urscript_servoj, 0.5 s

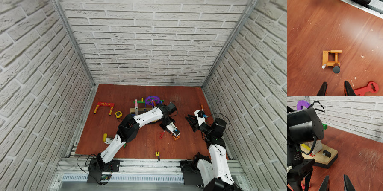R joints -22 44 24 -4 -60 -22, 266 -257 209, 75 62 -22, 64 -77 0, 22. L joints -55 134 117 -60 31 90, 217 -158 85, -33 -46 -83, -56 80 -22, 25. Camera -107 56 915, 62 -1 -79, 1 -100 2
servoj([-0.3883, 0.7710, 0.4131, -0.0759, -1.0415, -0.3842]) # right
rq_move(195) # right
servoj([-0.9554, 2.3390, 2.0435, -1.0498, 0.5493, 1.5685]) # left
rq_move(185) # left

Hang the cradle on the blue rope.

servoj([-0.9781, 2.3548, 2.0173, -0.9925, 0.5399, 1.5452]) # left
